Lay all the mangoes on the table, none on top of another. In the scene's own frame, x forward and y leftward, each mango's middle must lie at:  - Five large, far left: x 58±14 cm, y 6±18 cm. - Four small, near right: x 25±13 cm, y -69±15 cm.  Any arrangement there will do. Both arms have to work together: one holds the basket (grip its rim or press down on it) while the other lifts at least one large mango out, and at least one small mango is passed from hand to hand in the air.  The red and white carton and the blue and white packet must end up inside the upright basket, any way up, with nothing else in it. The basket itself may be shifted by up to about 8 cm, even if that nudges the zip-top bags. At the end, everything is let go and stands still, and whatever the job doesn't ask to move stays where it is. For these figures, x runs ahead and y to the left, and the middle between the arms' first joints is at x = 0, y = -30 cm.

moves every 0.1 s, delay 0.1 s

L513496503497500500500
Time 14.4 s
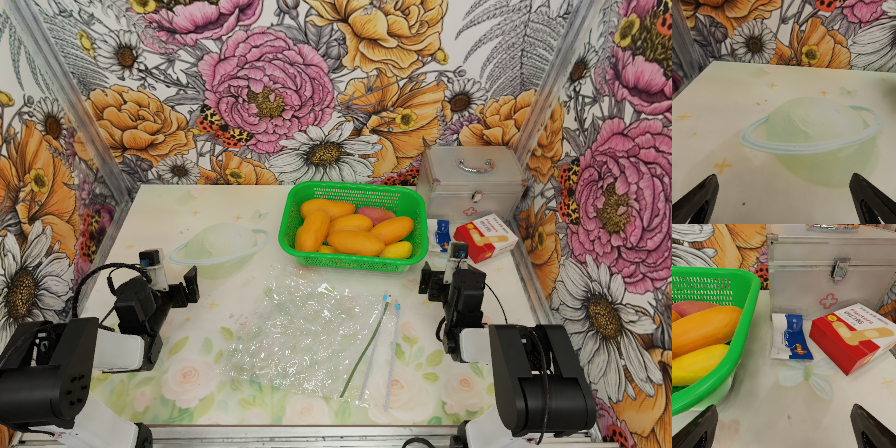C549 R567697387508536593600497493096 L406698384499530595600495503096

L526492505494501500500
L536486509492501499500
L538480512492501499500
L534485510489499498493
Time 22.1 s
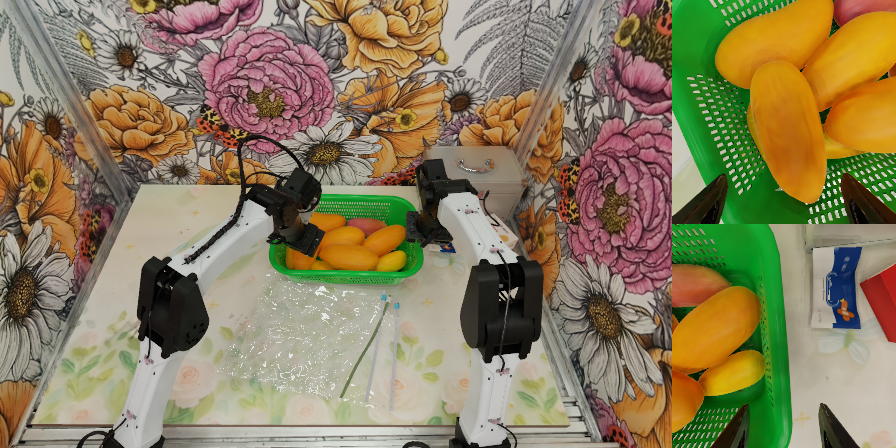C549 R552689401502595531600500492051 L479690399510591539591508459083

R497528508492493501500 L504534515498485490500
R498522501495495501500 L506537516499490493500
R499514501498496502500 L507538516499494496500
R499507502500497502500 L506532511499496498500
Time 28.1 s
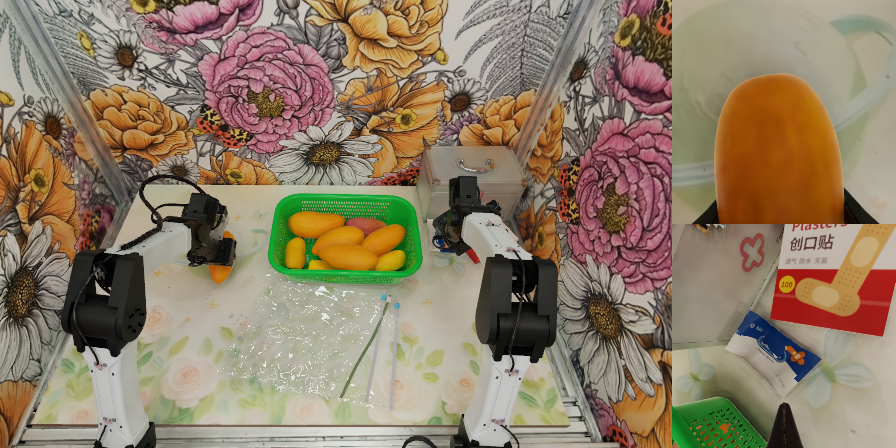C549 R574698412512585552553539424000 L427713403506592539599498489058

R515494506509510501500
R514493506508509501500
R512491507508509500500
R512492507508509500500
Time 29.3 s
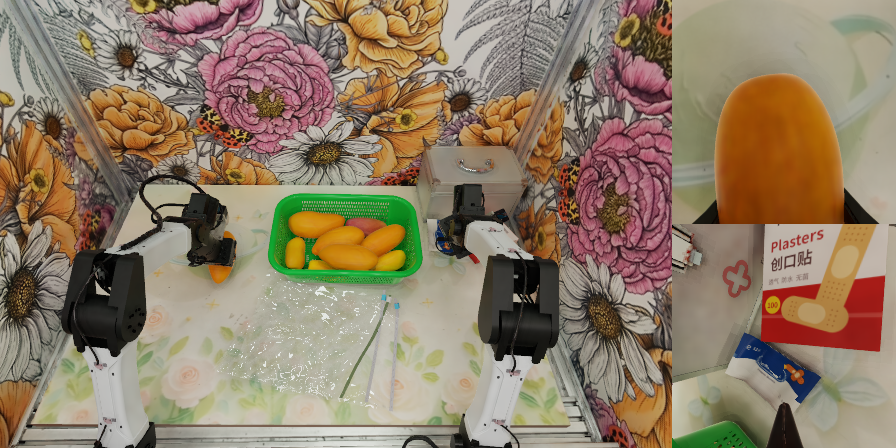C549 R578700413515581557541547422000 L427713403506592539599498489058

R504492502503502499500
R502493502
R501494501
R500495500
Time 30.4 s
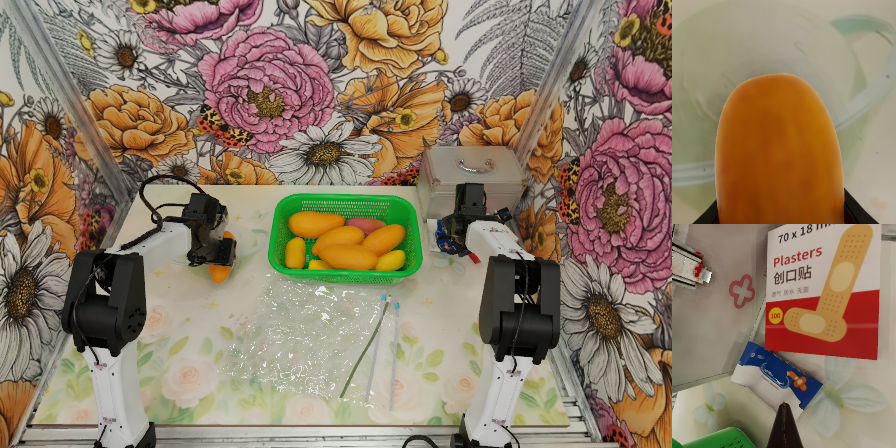C549 R580699414518579559540549422000 L427713403506592539599498489058

hold
hold
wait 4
R501510506500498504500 L500500500500500500527
R503518512501497508500 L500500500500500500527
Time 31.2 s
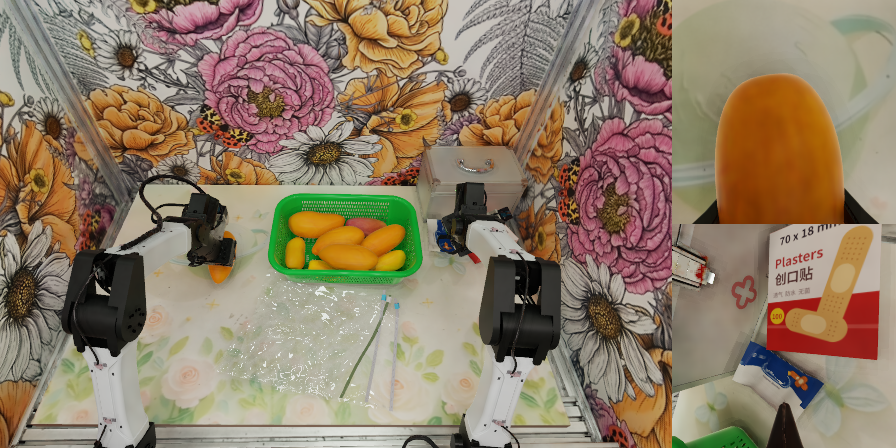C549 R580698414517579559540549422000 L427713403506592539599498489059

R505526518502496511500 L500500500500500500523
R505535522501495512500
R501536521500494511500 L499485498501503501500
R498529519501494508500 L499470497502506501500
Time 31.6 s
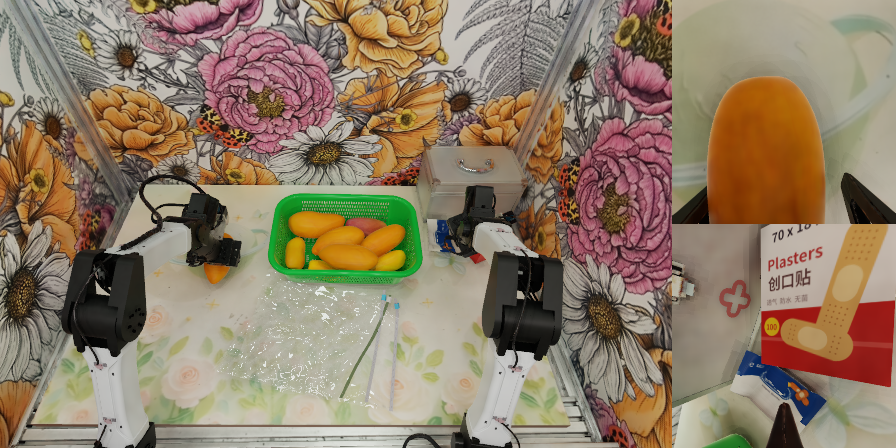C549 R583705417509580560535554423000 L427713403506592539599498489084

R497520516502495506500 L498460496503508501500
R500514516503496504500 L498445501507513502500
R504514514502497502500 L499436505509517502500
R505515512 L501443505509517502500
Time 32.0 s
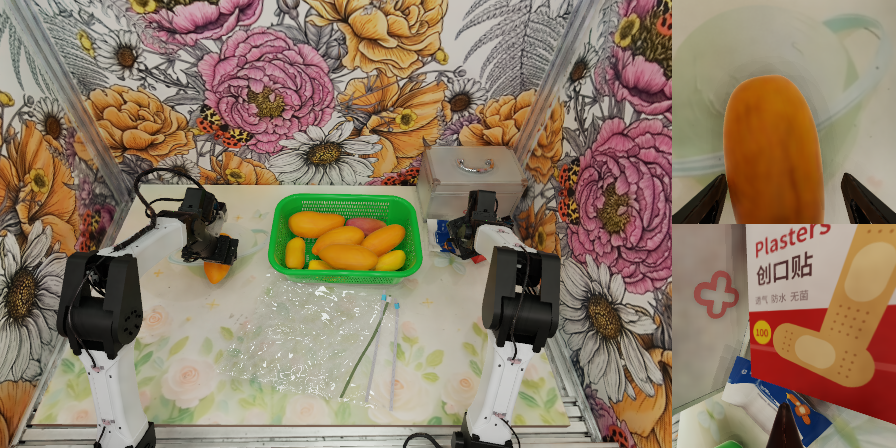C549 R583708420504579561535556425000 L426706403507592538598500481084

R507513514 L506450505508520502500
R508511517 L512456502507523501500
R510510520 L520459503507526499500
R512511519498498501500 L527460504508528496500
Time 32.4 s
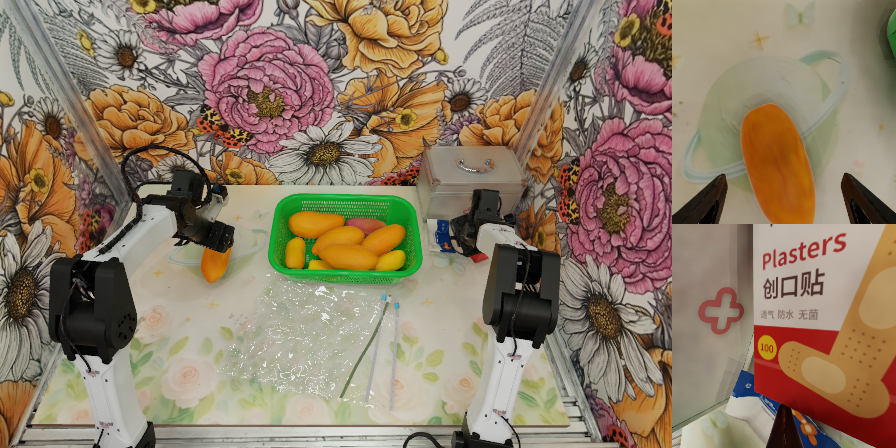C549 R586708424504577564535559427000 L427693406514589544592505461084

R512515516496498501500 L533466503508529494500
R511518514495498501500 L539472502507529492500
R506520507495497501500 L544480502507529491500
R501520502495497502500 L547486502507528489500
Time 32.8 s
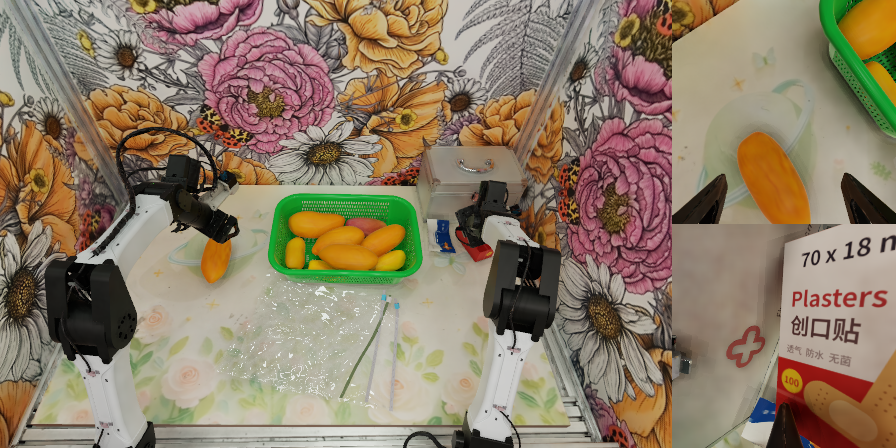C549 R590707430505576565535560428000 L434683409529584546580504440084

R498520499495497502500 L552491501507528488500
R497518500495498502500 L555491501508528487500
R497518500496498501500 L556488503510528487500
R498518500496498501500 L556485504512528486500
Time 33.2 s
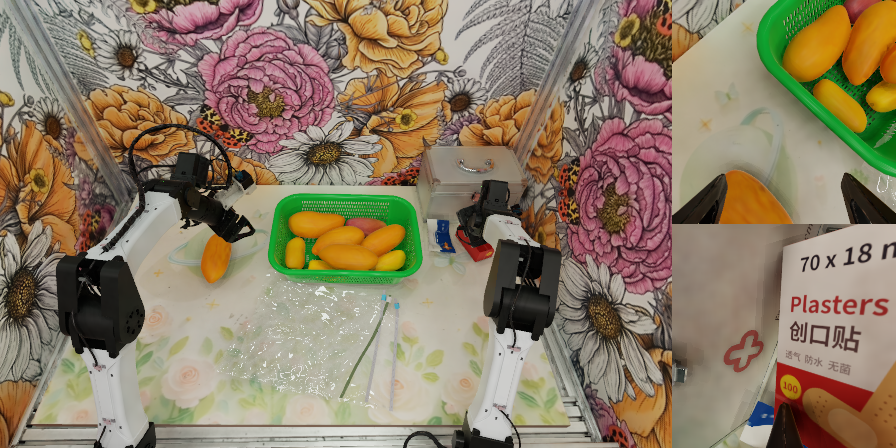C549 R591707430504577564535559427000 L447684409548579539564500423084

R498518499496498501500 L557486502512528487500
R498517498496499501500 L557488499512529487500
R498517496496499501500 L556491495512529489500
R498517494495500501500 L555494492511530490500
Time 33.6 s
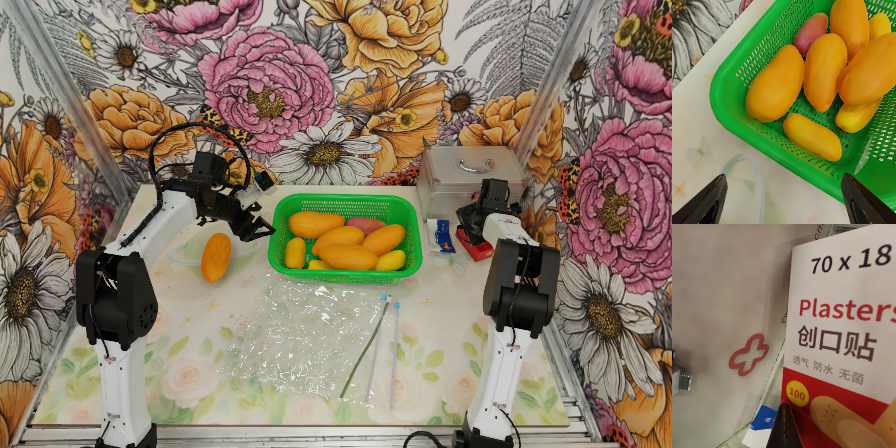C549 R590707431503576565536560428000 L459683411562571533546502411084

R498516494495500501500 L552498488509530493500
R498516493495500501500 L549502484507531495500
R499515493495500501500 L545509477504531497500
R499515492495500501500 L541514473501531498500
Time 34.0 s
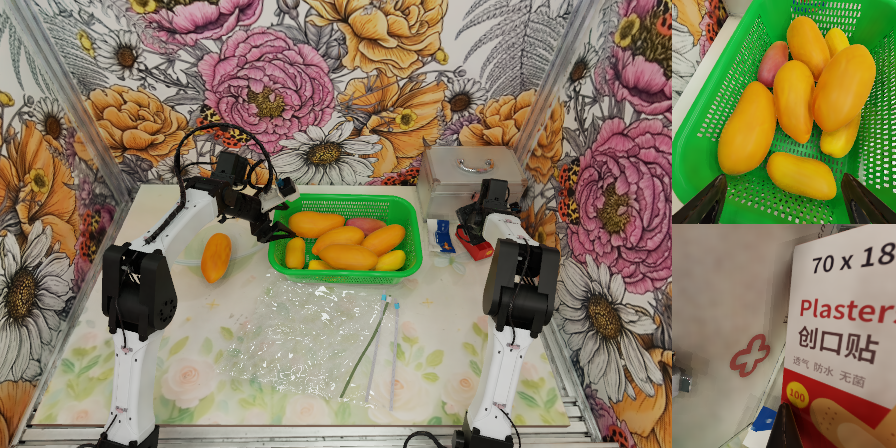C549 R590707431502576565536560429000 L473685410572566521520509403084

R498515492495500501500 L537517472501529496500
R498515492495501501500 L533516474501526495500
R499515492495501501500 L527514475500522494500
R499515492495501501500 L520505482501516494500
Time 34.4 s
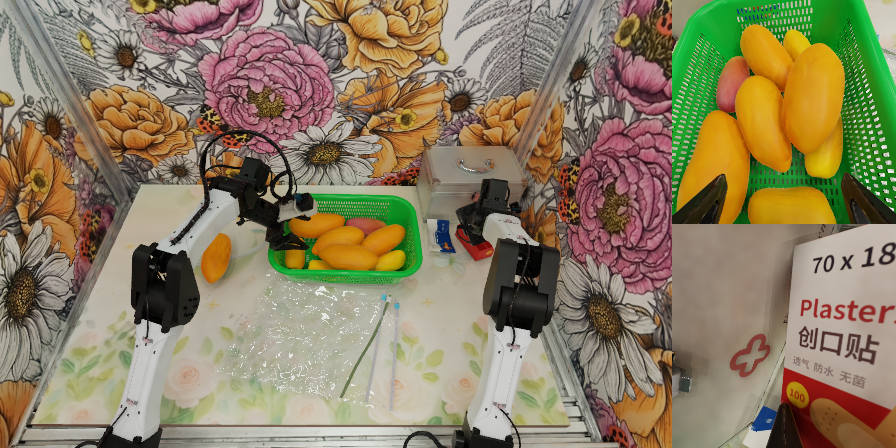C549 R590707431502576565536560429000 L484692406576565502493512401084

R498515492495501501500 L517502485501513494500
R499515493495501501500 L516501487502511493500
R499515492495501501500 L517502490502510493500
R498515493495501501500 L517503490501510493500
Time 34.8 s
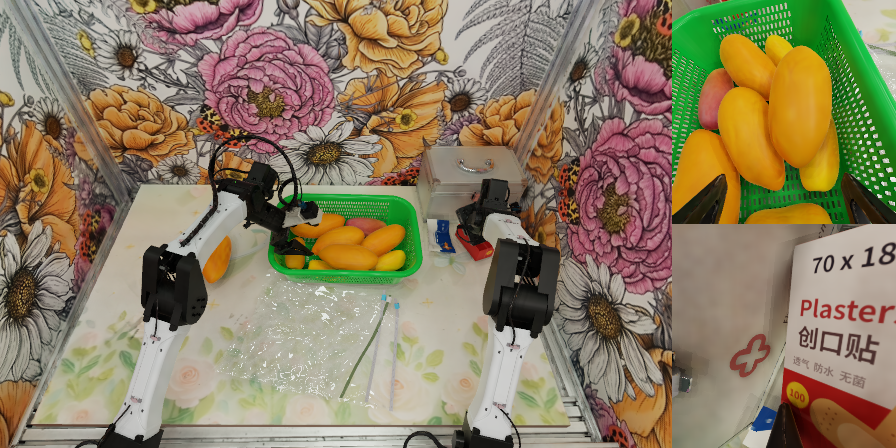C549 R590707431502576565536560429000 L486694404577564498485515402084

R498515493495501501500 L517505490501509493500
R499515492495501501500 L516504491501508493500
R499515492495501501500 L515502490501508493500
R499515493495501501500 L515503491500508493500
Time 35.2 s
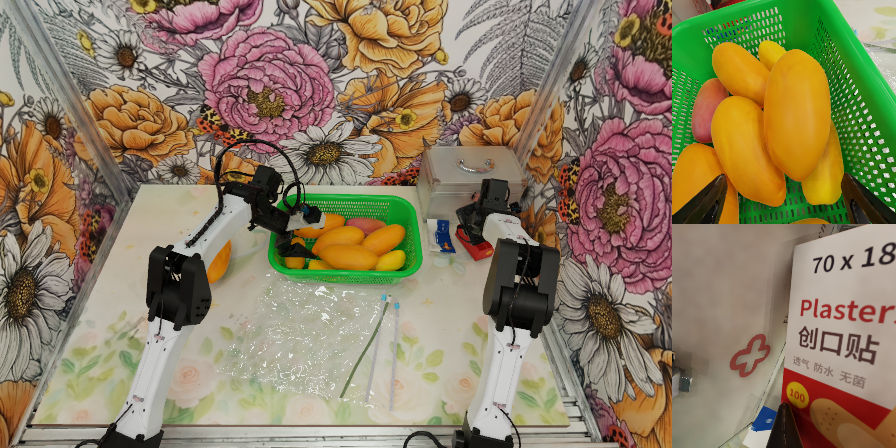C549 R590707431502576565536560429000 L489696404579561496480519404084

R499515492495501501500 L512504491499507494500
R499515492495501501500 L510503491498505495500
R499515492495501501500 L509498491498504496500
R499515492495501501500 L508495491498503496500
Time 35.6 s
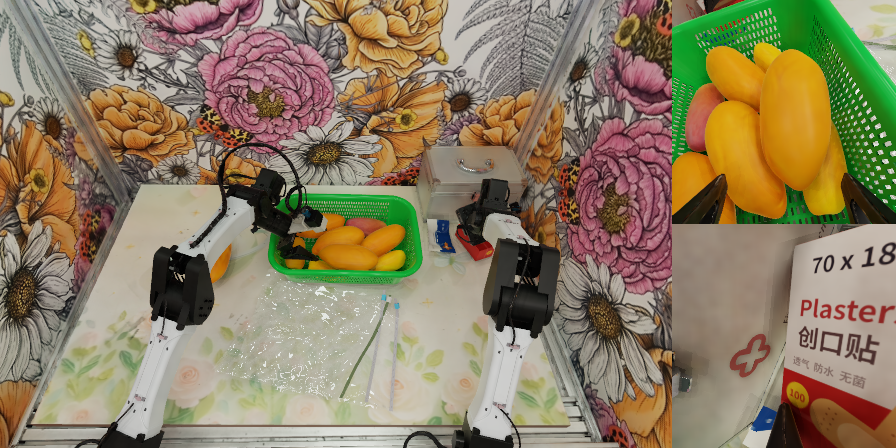C549 R590707431502576565536560429000 L490698404580560494477520405084

R499515492495501501500 L508495491498503496500
R499515492495501501500 L508495491498503496500
R499515492495501501500 L507495492498503496500
R499515492495501501500 L504495495499502497500
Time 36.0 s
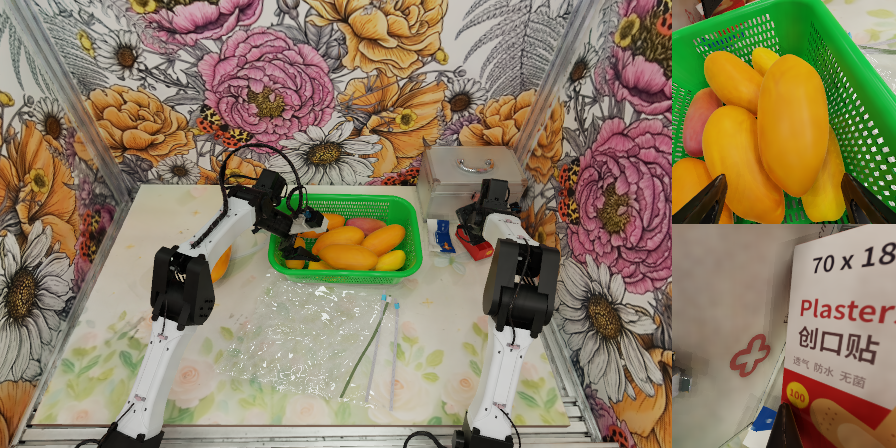C549 R590707432502576565536560429000 L492698403581559492476520405084

R499515492495501501500 L501496497
R498515492495501501500 L499497499
R499515492495501501500 L499498500
R499515492495501501500 L499494502
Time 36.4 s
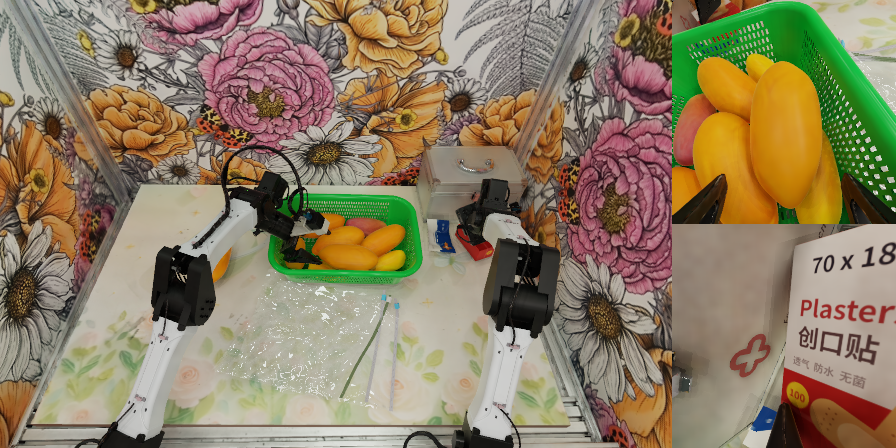C549 R590707432502576565536560429000 L493698401582557489475518405084

R499515492495501501500 L499494502
R499515492495501501500 L499494502
R499515492495501501500 L499494502
R499515492495501501500 L499494502
R499515492495501501500 L500495501
R499515492495501501500 L500495501
R499515492495501501500 L511501500501499500500
R499515492495501501500 L521507500501497499500
R499515492495501501500 L529514499500497499500
R499515492495501501500 L534522497499497500500
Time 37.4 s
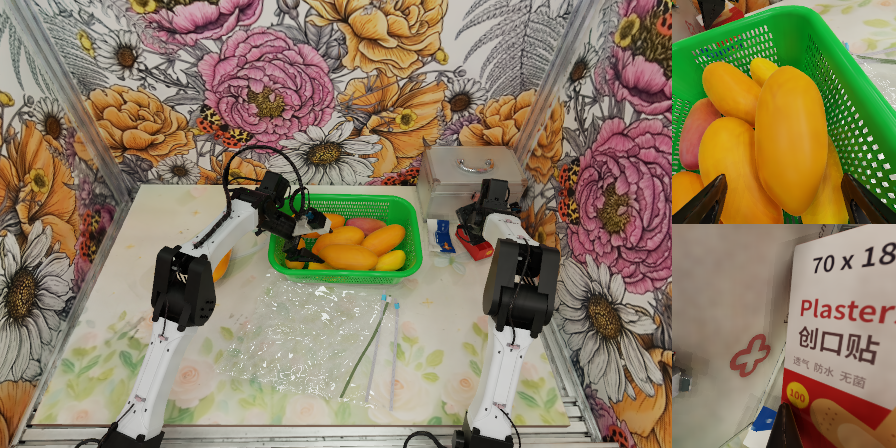C549 R590707432502576565536560429000 L495698401583556491476520405084

R499515492495501501500 L530522500
R499515492495501501500 L522525503499496502500
R499515492495501501500 L515528505498496503500
R499515492495501501500 L511532504497496504500
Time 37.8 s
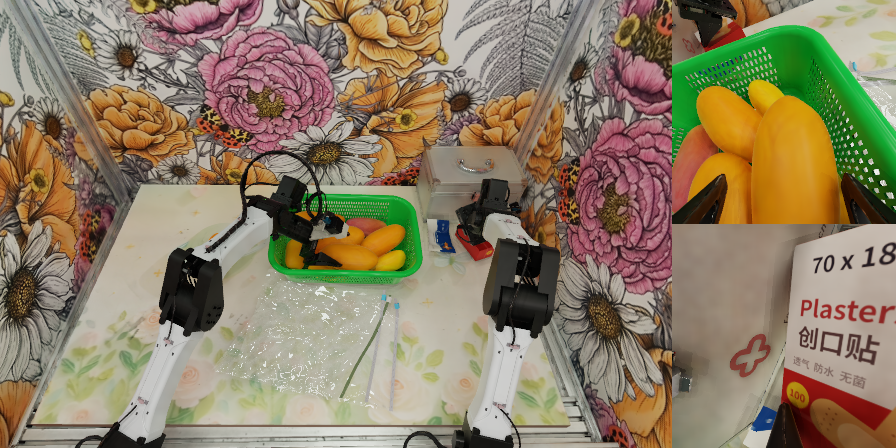C549 R590707432502576565536560429000 L506697400584553492476524406084

R499515492495501501500 L509536502496496504493
R499515492495501501500 L510540499495497504493
R499515492495501501500 L507541498495497505500
R499515492495501501500 L504539498495497505500
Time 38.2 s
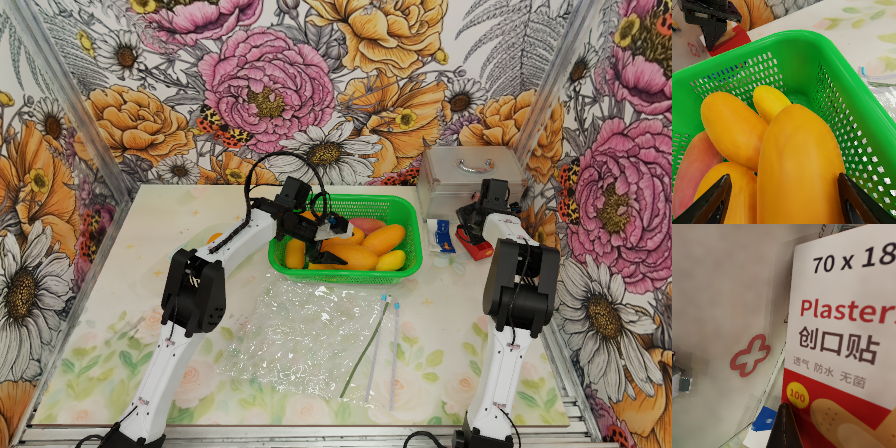C549 R590707432502576565536560429000 L508698400585552493477525406077

R499515492495501501500 L501537500495497505460
R499515492495501501500 L499534501495497505460
R499515492495501501500 L497529503496497505460
R499515492495501501500 L494529502496497505462
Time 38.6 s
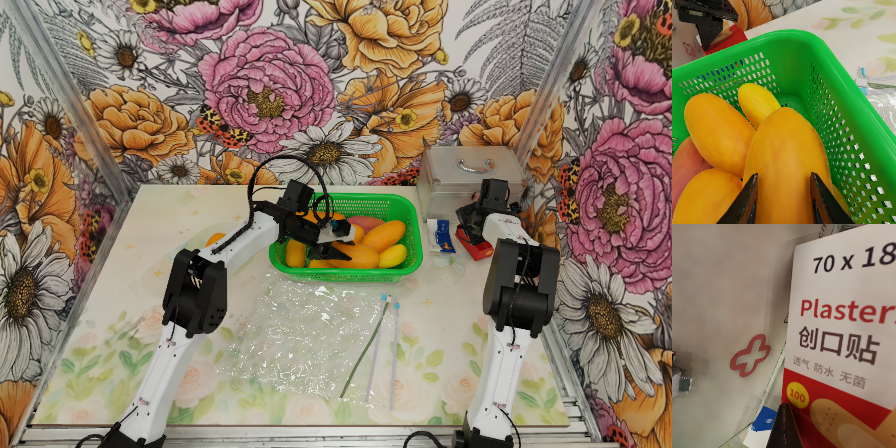C549 R590707432502576565537560429000 L509699399585552493477525406029

R499515492495501501500 L492523502496497506471
R499515492495501501500 L490519501495497506494
R499515492495501501500 L485506501495496507500
R499515492495501501500 L481492503497495508500
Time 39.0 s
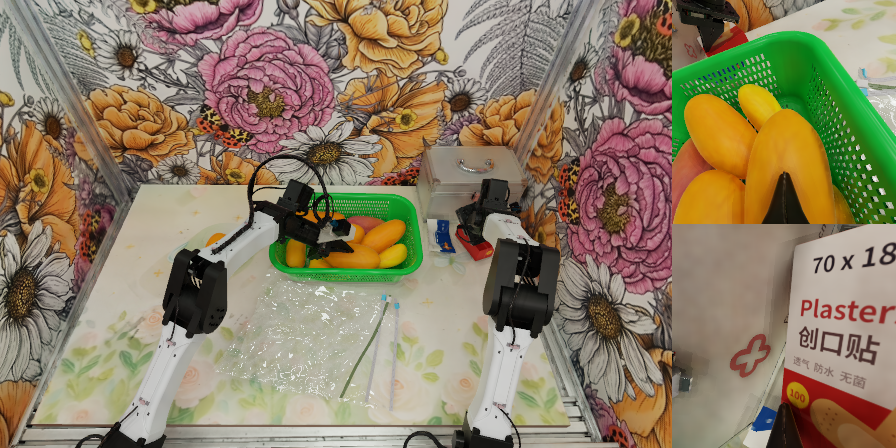C549 R590707432502576565537560429000 L509699399585552492477525406000

R499515492495501501500 L481489504498494507500
R499515492495501501500 L476480509501492508500
R499515492495501501500 L472470512503490507500
R499515492495501501500 L476470510504491506500
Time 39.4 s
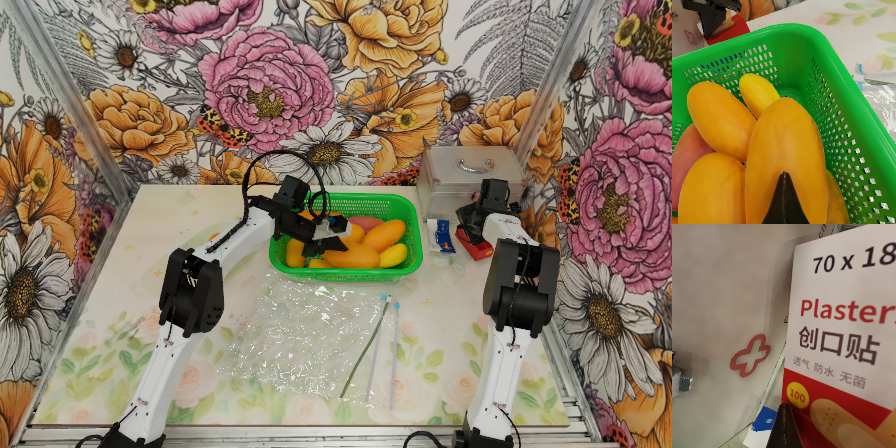C549 R590707432502576565537560429000 L504696400582557495480521404000

R499515492495501501500 L474466513506490506500
R499515492495501501500 L471468514506488507500
R499515492495501501500 L466472517506484508500
R499515492495501501500 L462474520507482508500
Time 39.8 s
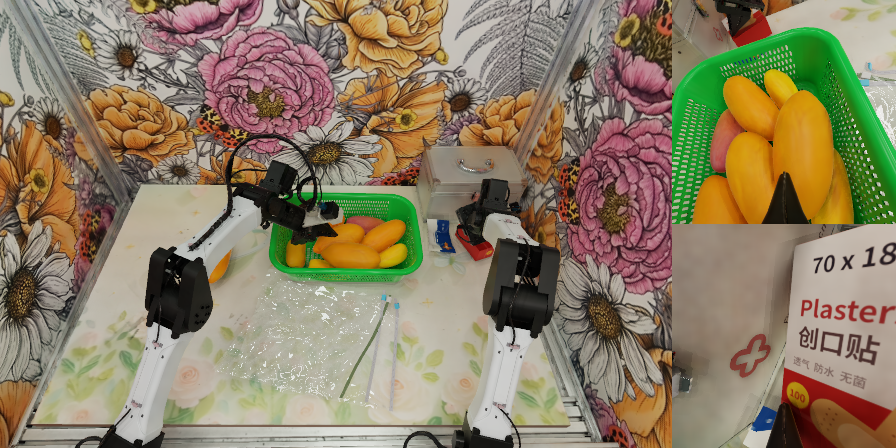C549 R590707432502576565537560429000 L497685404579561507488527405000

R499515492495501501500 L460476522508480508500
R499515492495501501500 L461477526511479507500
R499515492495501501500 L460480527511478505500
R499515492495501501500 L459480528512477504500
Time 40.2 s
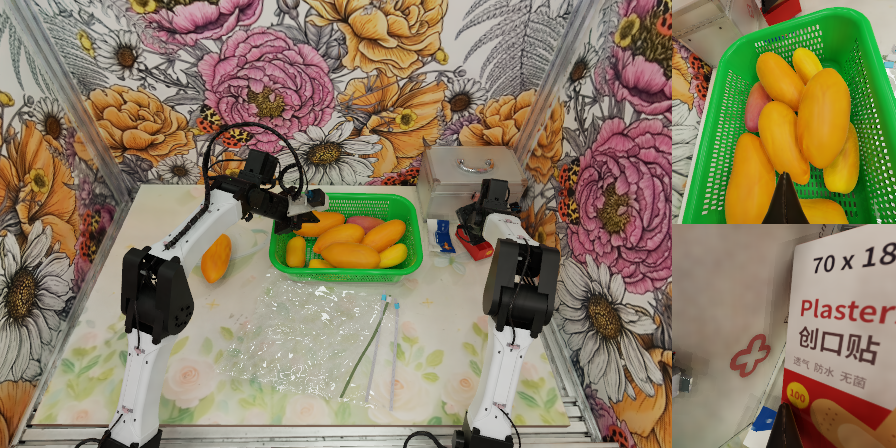C549 R590707432502576565537560429000 L486679408572565525502534406000

R499515492495501501500 L458480529512477502500
R499515492495501501500 L457479530512477500500
R499515492495501501500 L456480530511477497500
R498515492495501501500 L455482529510477495500
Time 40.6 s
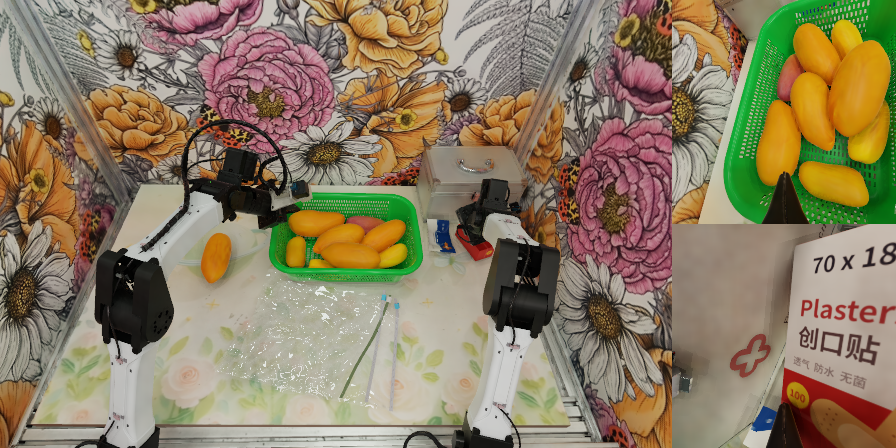C549 R590707432502576565537560429000 L475676413565564541517540410000

R499515492495501501500 L454485527508478493500
R499515492495501501500 L454486525507479491500
R499515492495501501500 L454488522505480488500
R499515492495501501500 L455490520504481486500
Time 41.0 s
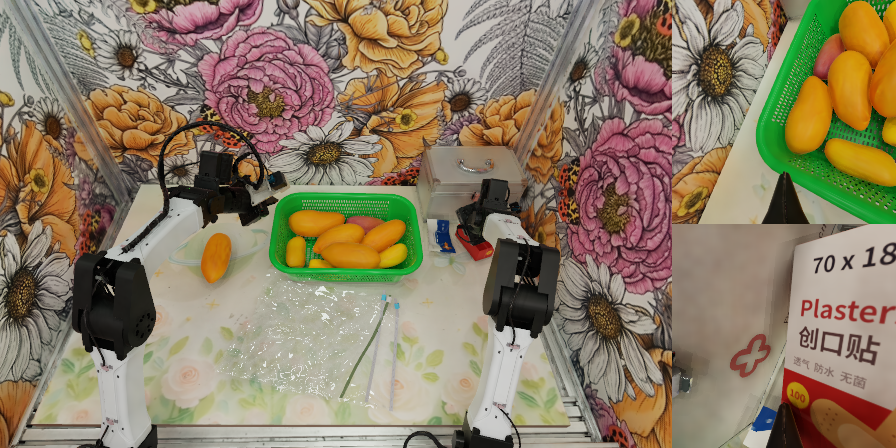C549 R590707432502576565537560429000 L461675419558559556537542417000

R499515492495501501500 L456493519502482485500
R499515492495501501500 L457494517501483485500
R499515492495501501500 L459496516500484485500
R499515492495501501500 L461498514499485486500
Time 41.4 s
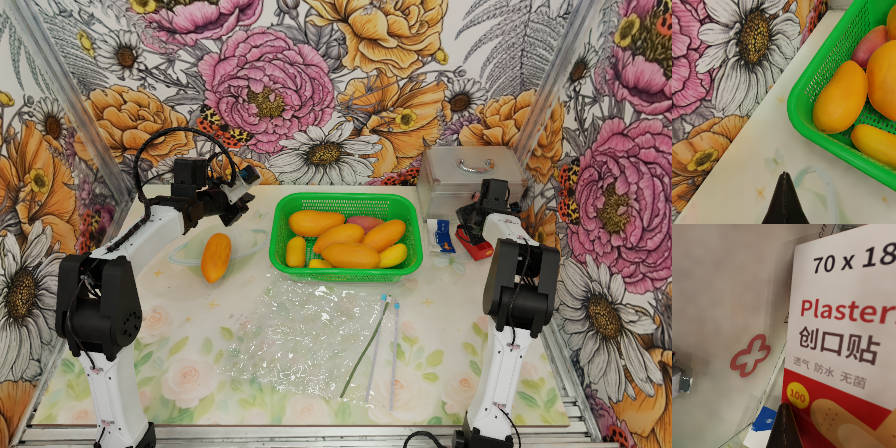C549 R590707432502576565537560429000 L447677423553554565556535425000

R499515492495501501500 L462500515499484488500
R499515492495501501500 L463505515498484489500
R499515492495501501500 L462512516496483491500
R499515492495501501500 L461519517495481493500
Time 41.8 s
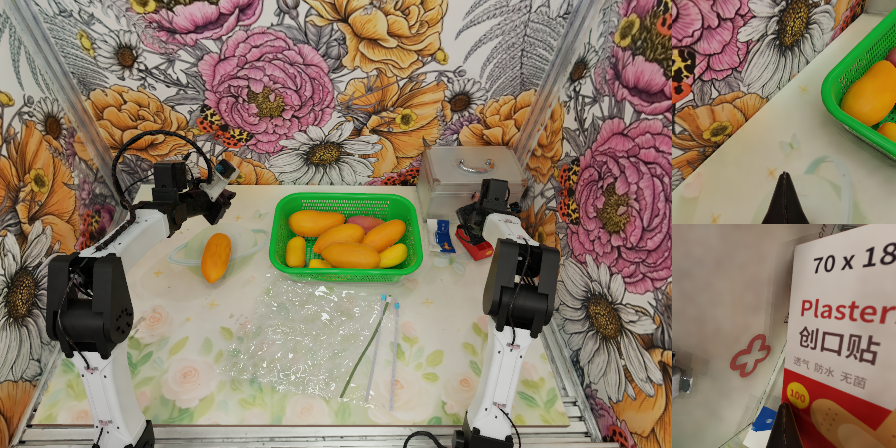C549 R590707432502576565537560429000 L434678427547551572572525435000

R499515492495501501500 L459527519494479496500
R499515492495501501500 L458534520493478497500
R499515492495501501500 L458538521492477499500
R498515492495501501500 L457536522493475500500
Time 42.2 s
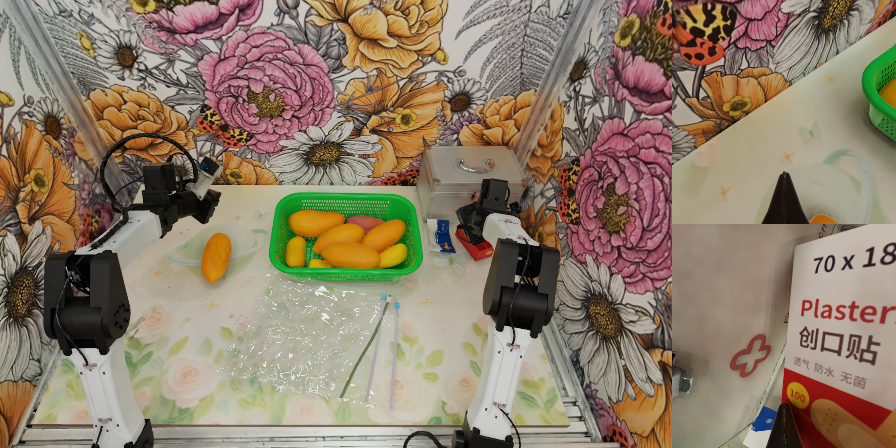C549 R590707432502576565537560429000 L424683430538554576582519446000

R498515492495501501500 L456532523495474501500
R499515492495501501500 L456529523497474502500
R499515492495501501500 L455529524499473502500
R499515492495501501500 L454530524500473502500
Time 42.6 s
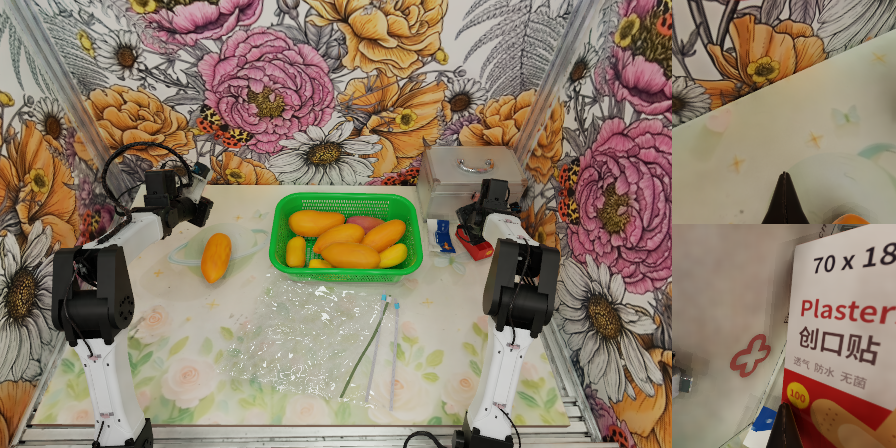C549 R590707432502576565537560429000 L413694435519560577592516465000

R496501487495501501500 L456531523502474502500
R493488483495501500500 L459529521503476502500
R492484481495501500500 L466522517504480502500
R489480474496501500500 L471519516504483502500
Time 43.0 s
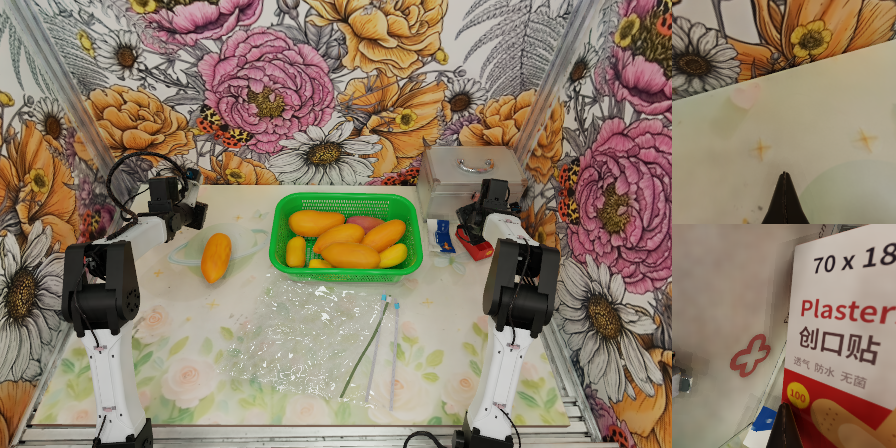C549 R590707431502576564536559428000 L404704438503563578597517483000

R486478470497502500500 L474516515505485502500
R484476469498502499500 L476516515505487502500
R487476479 L480514512504489502500
R490474484 L483512509504492502500
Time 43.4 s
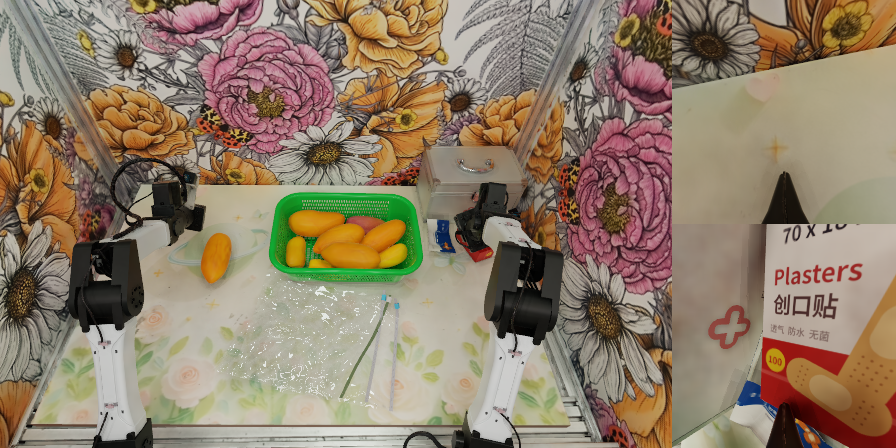C549 R587708424502580560536556425000 L401708441496562579598518492000

R494470488503502499500 L486508508504493501500
R497461492507503499500 L488507508504494501500
R497449499511503498500 L488509507503494501500
R497444503513502498500 L489512506502495501500
